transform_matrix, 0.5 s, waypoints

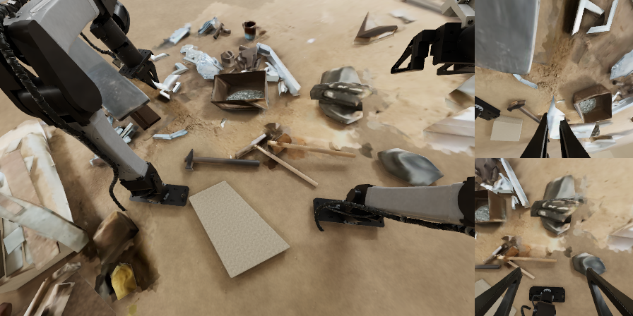R 272 -350 310, 45 3 -89, 1 -100 -2, 93. L 339 348 184, 5 -18 -98, 93 -35 11, 17. Camera -88 -4 575, 40 9 -91, 11 -99 -6
right matrix: 0.892 0.014 0.451 0.272 0.002 -1.000 0.026 -0.350 0.451 -0.022 -0.892 0.310; gripper: 0.093
left matrix: 0.369 0.928 0.048 0.339 0.917 -0.355 -0.183 0.348 -0.153 0.111 -0.982 0.184; gripper: 0.017

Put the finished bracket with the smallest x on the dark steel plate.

right matrix: 0.892 0.014 0.452 0.272 0.002 -1.000 0.026 -0.350 0.452 -0.022 -0.892 0.310
left matrix: -0.038 0.998 0.049 0.304 0.989 0.044 -0.139 0.441 -0.140 0.043 -0.989 0.187; gripper: 0.003
